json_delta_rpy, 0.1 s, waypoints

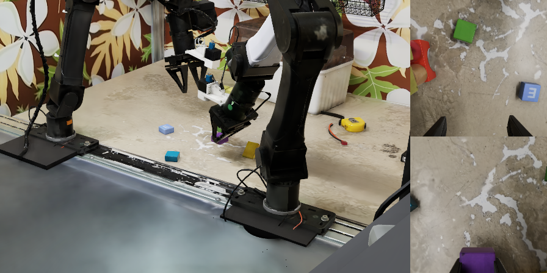R 156 -64 52, 14 50 -86, 97 -23 3, 28. L 292 114 103, -9 -28 -95, -98 18 4, 54. Camera -898 -725 592, 76 51 -40, 56 -83 0

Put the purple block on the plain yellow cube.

{"right": {"position": {"x": 30.5, "y": 8.4, "z": 20.0}, "rotation": {"roll": 0.0, "pitch": 1.1, "yaw": 0.7}, "grip": 0.18}, "left": {"position": {"x": -19.4, "y": 11.0, "z": 0.0}, "rotation": {"roll": -2.6, "pitch": -1.4, "yaw": -1.3}, "grip": 0.57}}
